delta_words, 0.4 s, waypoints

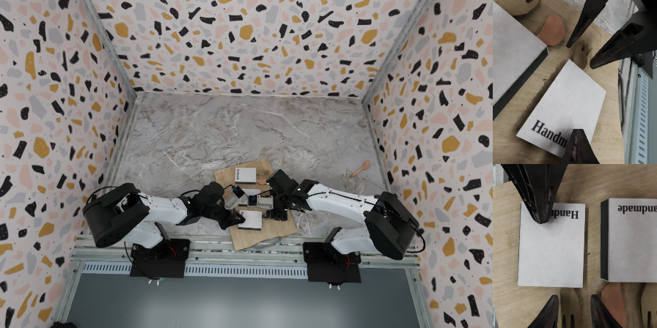R 89 919 323, -44 90 1, 2 0 100, 32. L 0 920 294, 80 59 -5, 36 -55 -75, 0. Camera 960, 1 87 50, 100 -2 0

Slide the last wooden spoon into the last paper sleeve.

R right 22 up 27 near 2 tipnear 2 tipright 2 close 1 L left 4 down 6 away 3 ccw 2 tipleft 2
